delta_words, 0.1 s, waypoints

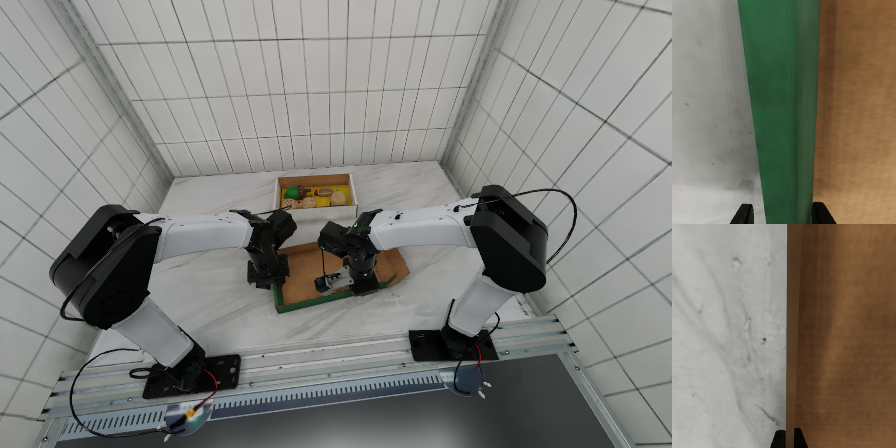R 63 643 330, 3 100 2, -25 -1 97, 2. L -170 651 350, 2 100 1, 98 -2 20, 28. Camera 675, 0 75 66, 100 0 0

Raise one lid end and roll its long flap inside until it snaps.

R left 4 down 2 away 4 ccw 2 tipleft 1 close 2 L right 1 down 3 away 3 tipleft 2 close 1
